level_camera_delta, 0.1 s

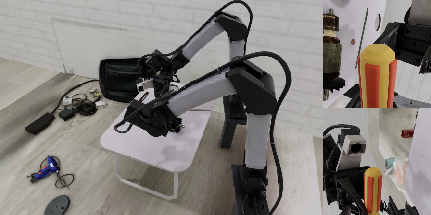R -14 533 734, -24 24 -94, 7 97 23, 53. L 15 534 671, 16 37 91, -4 -92 38, 24. Camera 679, 0 61 79, 100 0 0

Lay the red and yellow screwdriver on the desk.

R499493539498517500505 L474515487480503512476
